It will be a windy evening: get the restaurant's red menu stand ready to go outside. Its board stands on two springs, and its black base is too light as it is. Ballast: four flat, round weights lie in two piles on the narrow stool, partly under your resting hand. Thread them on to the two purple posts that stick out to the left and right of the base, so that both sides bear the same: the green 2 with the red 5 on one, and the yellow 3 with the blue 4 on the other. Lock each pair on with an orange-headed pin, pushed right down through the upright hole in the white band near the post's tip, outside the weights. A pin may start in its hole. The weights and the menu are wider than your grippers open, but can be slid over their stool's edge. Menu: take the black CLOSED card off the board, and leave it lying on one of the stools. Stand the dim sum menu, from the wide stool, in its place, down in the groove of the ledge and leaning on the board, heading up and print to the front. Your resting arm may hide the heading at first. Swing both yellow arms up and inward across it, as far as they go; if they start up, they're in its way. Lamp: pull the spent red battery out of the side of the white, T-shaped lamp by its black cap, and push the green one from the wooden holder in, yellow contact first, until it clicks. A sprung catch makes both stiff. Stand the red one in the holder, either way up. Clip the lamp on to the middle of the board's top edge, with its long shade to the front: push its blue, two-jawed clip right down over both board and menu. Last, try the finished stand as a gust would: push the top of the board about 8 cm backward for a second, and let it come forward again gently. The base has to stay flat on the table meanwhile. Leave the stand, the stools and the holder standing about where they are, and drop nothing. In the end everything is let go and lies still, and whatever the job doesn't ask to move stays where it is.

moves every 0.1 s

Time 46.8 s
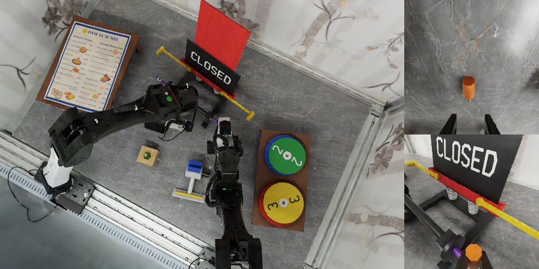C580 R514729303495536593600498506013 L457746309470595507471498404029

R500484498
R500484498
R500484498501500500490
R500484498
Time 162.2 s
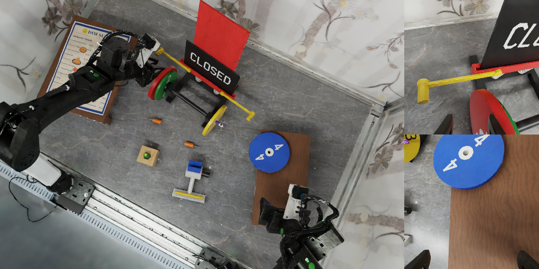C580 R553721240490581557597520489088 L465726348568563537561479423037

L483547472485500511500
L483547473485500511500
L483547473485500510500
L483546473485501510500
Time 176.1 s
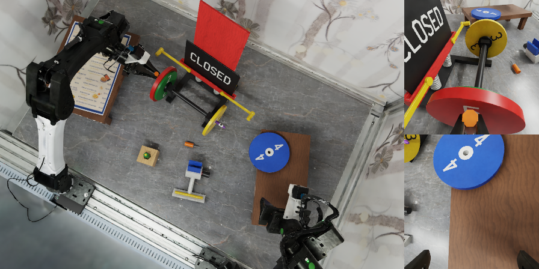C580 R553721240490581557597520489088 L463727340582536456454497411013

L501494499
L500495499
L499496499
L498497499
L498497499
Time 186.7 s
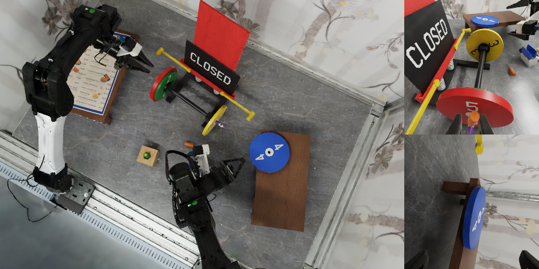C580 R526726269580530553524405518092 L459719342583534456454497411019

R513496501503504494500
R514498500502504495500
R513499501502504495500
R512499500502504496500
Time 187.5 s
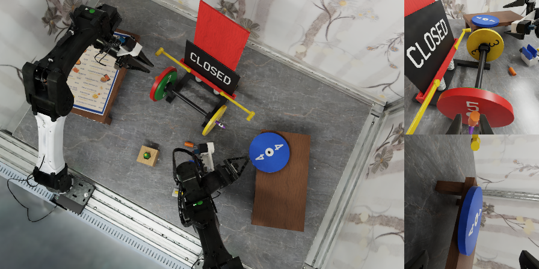C580 R530727270581527552521404517092 L459719343583534456454498411019

R505499497501503497500
R505498497501503497500
R505498497501503497500
R504498497501502498500
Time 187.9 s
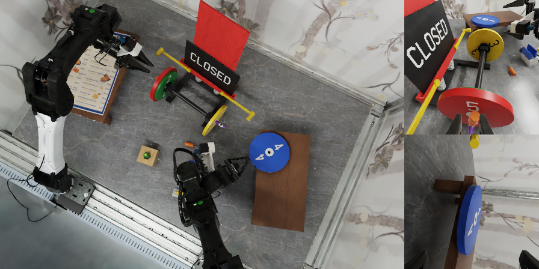C580 R530727270582526551520404517092 L459719343583534456454498411019

R502499498
hold
hold
hold
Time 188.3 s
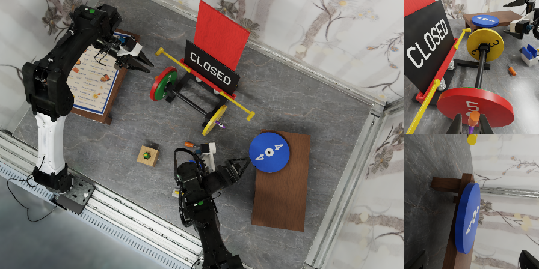C580 R531726269583525550519403516092 L459719343583534456454498411019

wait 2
R506499505
R512499509501499500500
R517499511
R515500512500497501500
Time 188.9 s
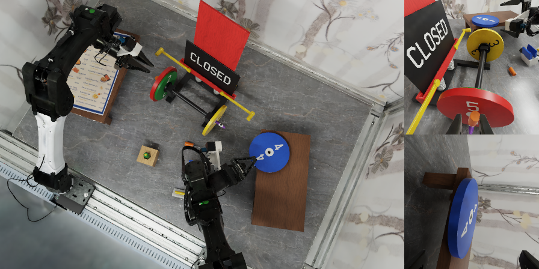C580 R536726270585523548518403515092 L459719343583534456454498411019

R510499514501496502500
R505499513501495502500
R503501511501495502500
R503502509500496502500
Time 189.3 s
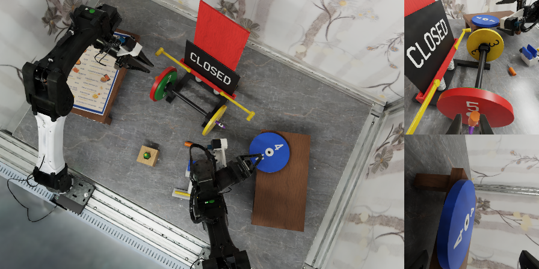C580 R539726272585523548518403515092 L459719343583534456454498411019

R504501509500496502500
R505501509500497502500
R505501509500497502500
R502502509500496502500
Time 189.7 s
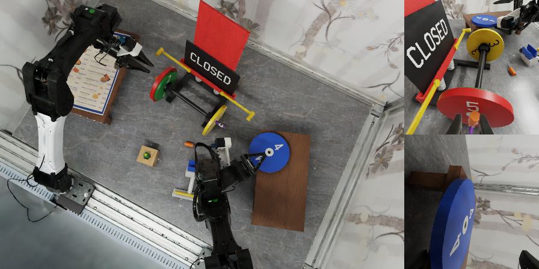C580 R543726273585524547518403516092 L459719343583534456454498411019

R498501508501496502500
R496500508501496502500
R496500506501496502500
R496501506501496502500
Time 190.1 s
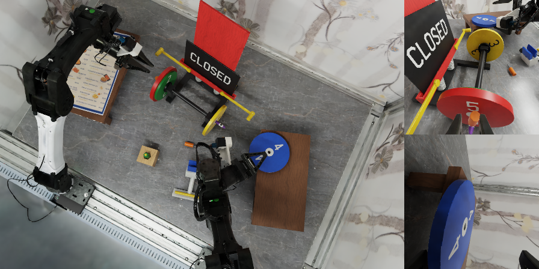C580 R543726273585524548518403516092 L459719343583534456454498411019

R496501506501497502500
R497501505501497502500
R498501503501498501460
R498500502501499501460
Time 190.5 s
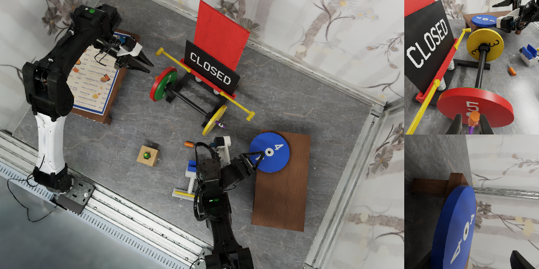C580 R542727274583525550519403516064 L459719343583534456454497411019

R499500501500500500460
R500497500501501500460
R501496500502501500460
R501496500502501500475
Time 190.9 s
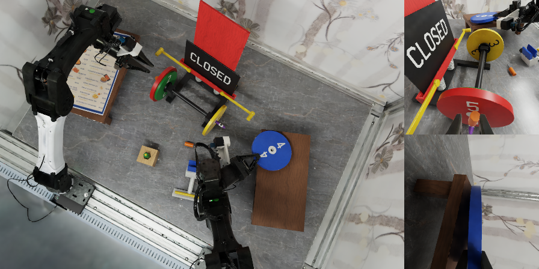C580 R542727275582525551519403517013 L459719343583534456454497411019

R501496500501501500488
R501497500501501500488
R501497500501501500488
R501497500
R501497500
R500497500
R500497500
R500498500
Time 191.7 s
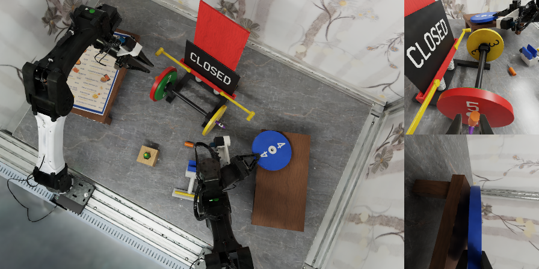C580 R542727275583525550519403516012 L459719343583534456454497411019

hold
hold
hold
R501493495498501501490
R501487491496502502490
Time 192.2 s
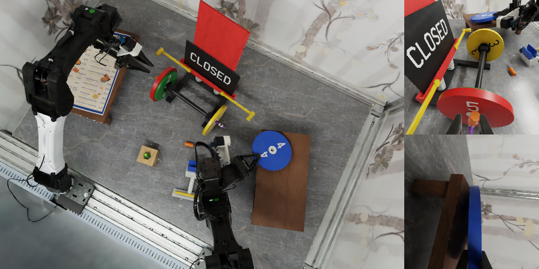C580 R542726274583526550520404517012 L459719343583534456454497411019

R496480492501503508490
R490476497507504512490
R484474504514506517490
R479477507517506520490
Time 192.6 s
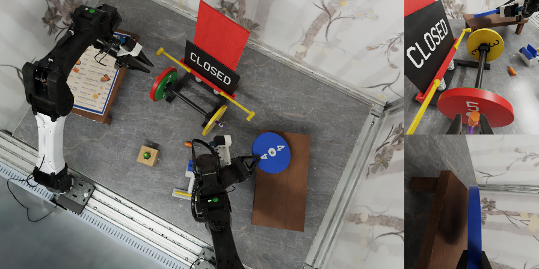C580 R540719273581533547532406512012 L459719343583534456454497411019

R478481506517507522490
R479483504517508523490
R480483503517509523490
R479481504518510523490
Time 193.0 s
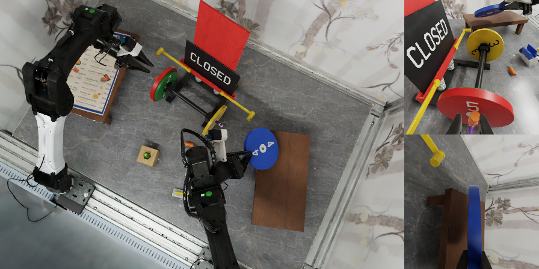C580 R533715275576544548552415496012 L459719343583534456454497411019

R479482504518510523490
R479483504518510523490
R480487504516509523490
R481490504515509523490
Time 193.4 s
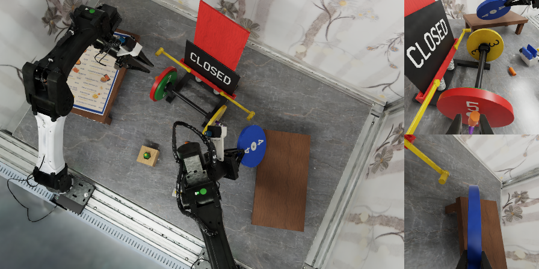C580 R527711276569554549569431479012 L459719343583534456454497411019

R481492505514510524490
R480493506514510524490
R481496507513511525490
R482499508512511525490
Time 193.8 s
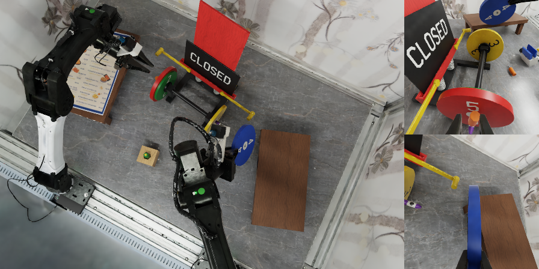C580 R522709277559563550580452465012 L459719343583534456454497411019

R483503508510511525490
R482505509509511525490
R482505511509511525490
R481505513510511526490
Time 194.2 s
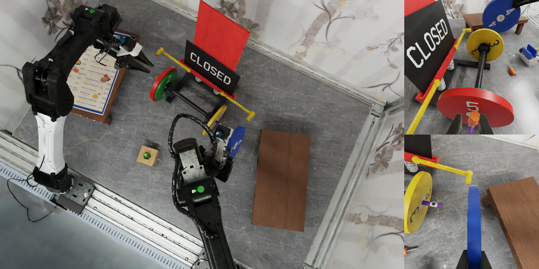C580 R516711277548573549585475454012 L459719343583534456454497411019

R483503518512510524490
R485501522513508522490
R493510527511506516490
R499517531508504510490
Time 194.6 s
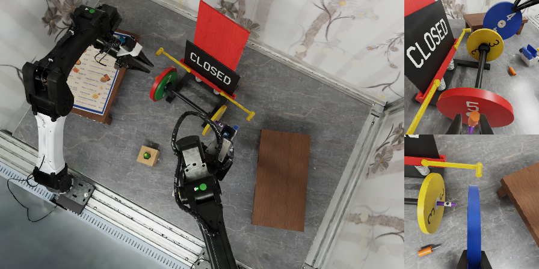C580 R514714280538578550584494445012 L459719343583534456454497411019

R503522531506503506490
R504523527504502503490
R502518522504501503490
R502513520505500502490
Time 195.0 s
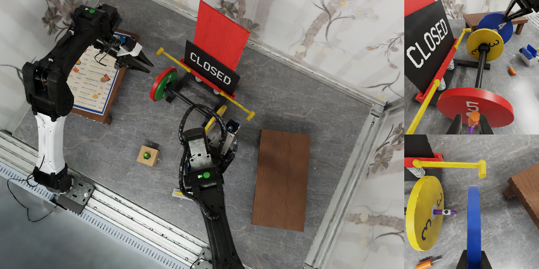C580 R515721284538580548582495443012 L459719343583534456454497411019

R501510520505499502490
R501509519505499501490
R501509518504499500490
R501509517504499500490
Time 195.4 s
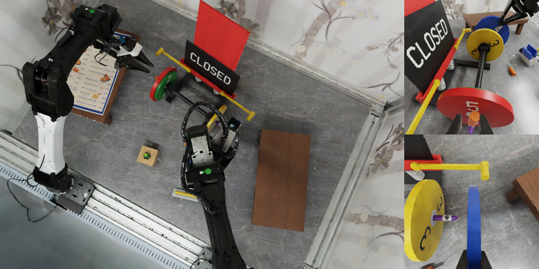C580 R516724287537579548581497442012 L459719343583534456454497411019

R501509516504498500490
R502509516503498500490
R501507515503498500490
R500505514503498500490
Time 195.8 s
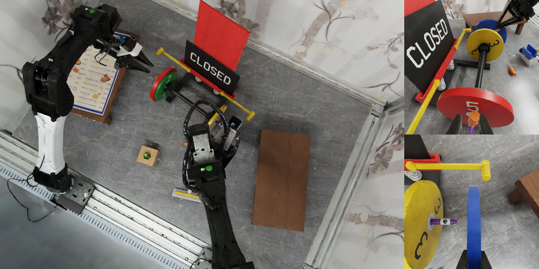C580 R517726288537580547581497441012 L459719343583534456454497411019

R499502513504498500490
R499499512504498500490
R499499512504498500490
R500500512504498500490
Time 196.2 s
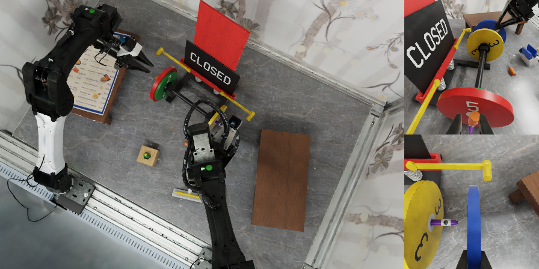C580 R517727288537580548581497442012 L459719343583534456454497411019

R500500511504498500490
R499499508503499500490
R499499504
hold
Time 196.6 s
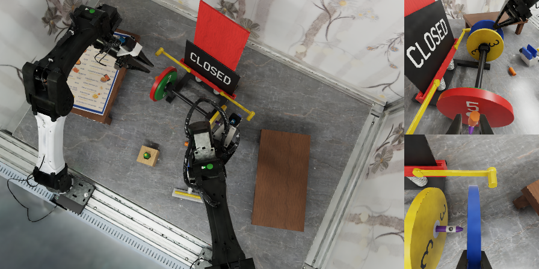C580 R517726291537578551582499443012 L459719343583534456454497411019

hold
hold
R499502499
hold
hold
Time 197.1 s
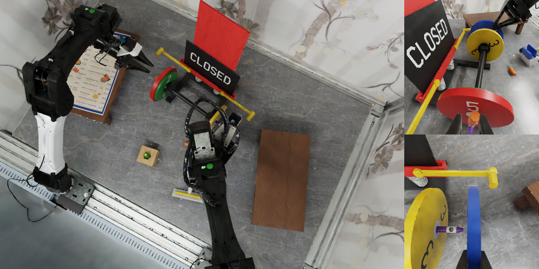C580 R517726291537578551582499443012 L459719343583534456454497411019

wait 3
R498500500
R496500501
R495499502
R493498503501501501490
R494496503
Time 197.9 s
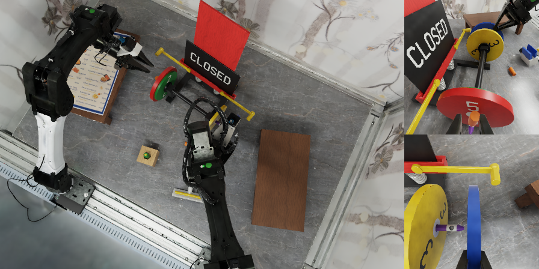C580 R516728291536579550582498443012 L459719343583534456454497411019

R496494503
R498493503
R498493503
R498493503
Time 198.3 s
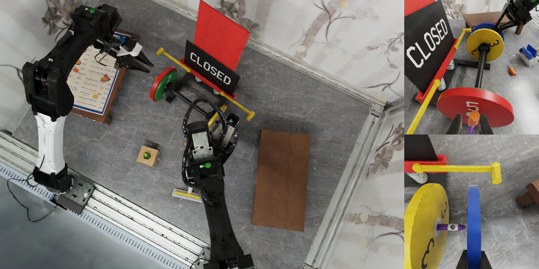C580 R516728291536579550582499443012 L459719343583534456454497411019

R498493503
R497494504
R497496503
R497499503
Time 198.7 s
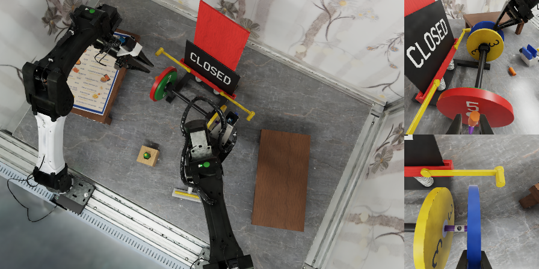C580 R514726293535578551582501443012 L459719343583534456454497411019

R498501502
R498500502
R497499502
R497499502
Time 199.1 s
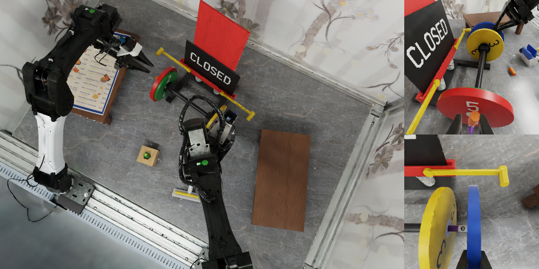C580 R513727293535578551582501442012 L459719343583534456454497411019

R497499502
R498499501
hold
hold
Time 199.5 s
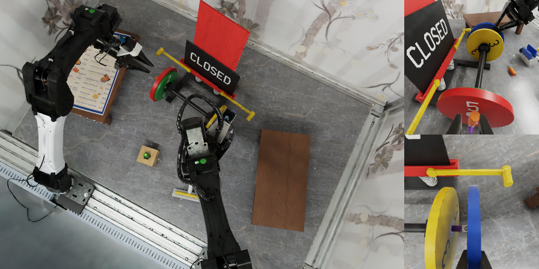C580 R512727294535578551582501442012 L459719343583534456454497411019

hold
hold
R498500501
R496500503
R493500505
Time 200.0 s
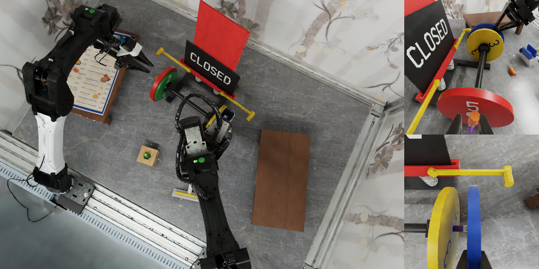C580 R511727295536578551582500442012 L459719343583534456454497411019

R490500507
R493500505
R497500502
hold
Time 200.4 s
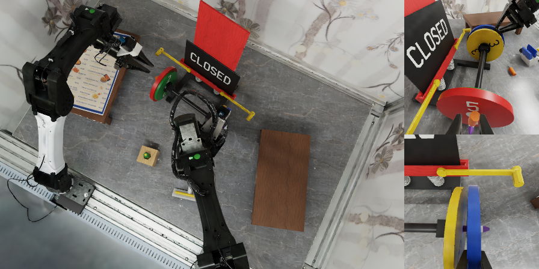C580 R509727296536578551582500443012 L459719343583534456454497411019

R502500499
R502500499500501499504
R502500499
R503500498499501499514
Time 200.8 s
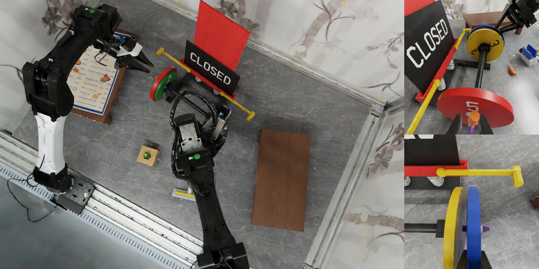C580 R509726297536578551581500442014 L459719343583534456454497411019

R504500498
R503502498
R501509494497499501495
R502513489494499501495
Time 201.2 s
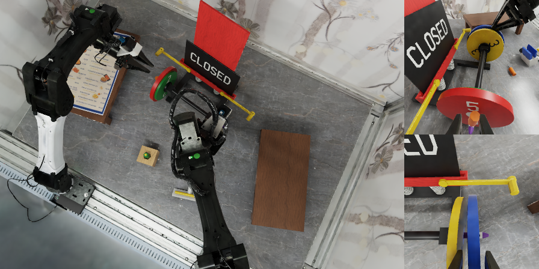C580 R510724298539575553581500441023 L459719343583534456454497411019

R503515486493500501500
R498507479492500501500
R492498473492499501500
R486489472494498502500
